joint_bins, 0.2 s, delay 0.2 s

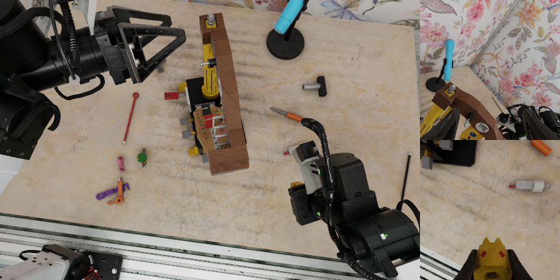R joints 25 69 54 -54 -3 2, 236 -181 134, 30 21 -93, 42 -91 -6, 33. L joints -12 85 89 -10 48 -32, 387 88 433, 48 -87 -8, -68 -43 59, 71. Camera 159 1 764, 25 4 -97, 13 -99 -1

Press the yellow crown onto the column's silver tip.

127 119 126 148 122 119 0 121 119 91 193 119 98 200
